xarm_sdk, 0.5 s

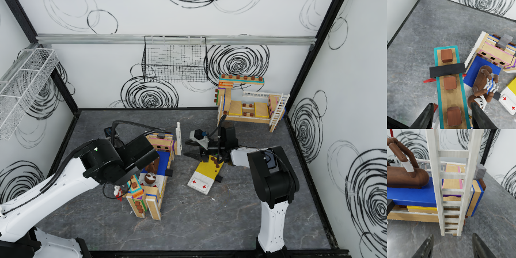R 399 -41 130, 16 95 -26, 99 -14 9, 44. L 237 160 286, 61 24 -76, 37 -93 1, 46. Camera -131 -49 897, 64 -2 -77, -1 -100 1
right.set_servo_cartesian([399.2, -40.8, 130.0, 159.8, -74.2, 101.2])
right.set_gripper_position(417)
left.set_servo_cartesian([236.9, 160.0, 286.3, 179.2, -40.5, 22.6])
left.set_gripper_position(432)

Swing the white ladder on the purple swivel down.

right.set_servo_cartesian([403.7, -21.2, 114.6, 159.7, -74.2, 100.8])
right.set_gripper_position(418)
left.set_servo_cartesian([237.0, 160.0, 286.0, 179.1, -40.5, 22.6])
left.set_gripper_position(435)
